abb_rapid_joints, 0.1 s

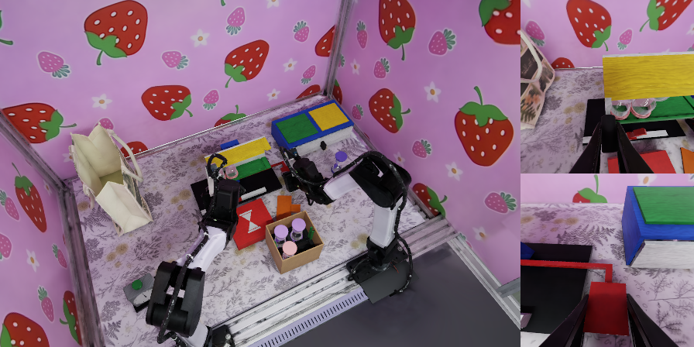R joints 19 103 37 31 14 11, 416 -203 37, 82 3 -57, 3 -100 -1, 46. L joints -40 91 54 8 -30 -17, 398 81 173, 90 -10 -43, -11 -99 2, 19. Camera -185 196 1096, 50 -24 -83, -43 -90 -1
T_ROB_R: MoveAbsJ [19.4,103.0,36.7,30.5,13.8,10.8], vmax, fine, tool0;
T_ROB_R: g_MoveTo 45.5;
T_ROB_L: MoveAbsJ [-40.2,91.4,53.9,8.1,-30.1,-16.7], vmax, fine, tool0;
T_ROB_L: g_MoveTo 19.1;

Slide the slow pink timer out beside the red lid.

T_ROB_R: MoveAbsJ [22.2,104.6,41.1,33.0,11.7,11.4], vmax, fine, tool0;
T_ROB_R: g_MoveTo 34.7;
T_ROB_L: MoveAbsJ [-34.8,89.9,52.2,8.7,-32.0,-13.7], vmax, fine, tool0;
T_ROB_L: g_MoveTo 7.6;
